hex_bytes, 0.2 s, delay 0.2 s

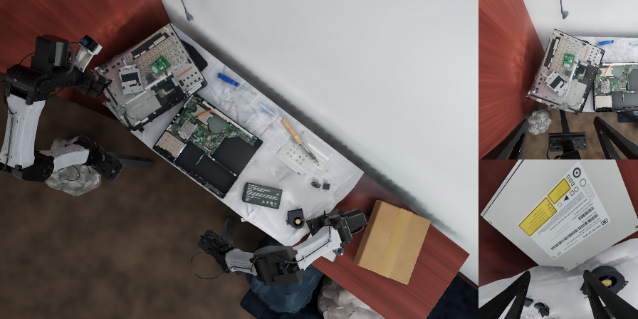R 319 1232 -188, 4 100 -5, -93 2 -37, 80. L -431 962 300, 26 90 35, 81 0 -59, 95. Camera 1265, 0 100 4, 100 0 0

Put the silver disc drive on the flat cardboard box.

7FC7FD845800800800287800800800800800800000
